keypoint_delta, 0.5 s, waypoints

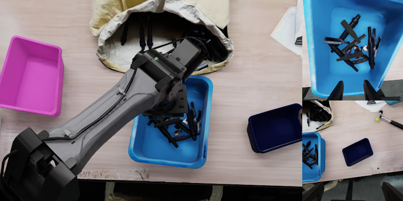R 330 500 165, 7 88 47, 99 1 -17, 92. L 42 670 240, 14 99 6, 99 -14 3, 34. Camera 812, 0 93 37, 100 0 0

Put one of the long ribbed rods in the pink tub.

L549544506515493494526500486
